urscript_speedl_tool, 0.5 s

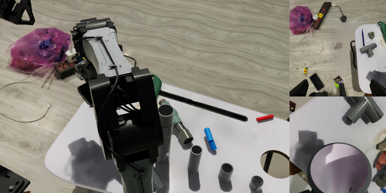R -99 690 570, 0 100 4, 79 -2 61, 34. L -313 509 712, 25 87 44, 88 -2 -47, 95. Camera 817, 0 75 66, 100 0 0

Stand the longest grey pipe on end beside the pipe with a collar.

speedl(in_tool([-0.009, 0.025, -0.109, -0.11, 0.60, 0.38]), a=5) # right
rq_move(255) # right
speedl(in_tool([0.000, 0.000, 0.000, 0.00, 0.00, 0.00]), a=5) # left
rq_move(0) # left
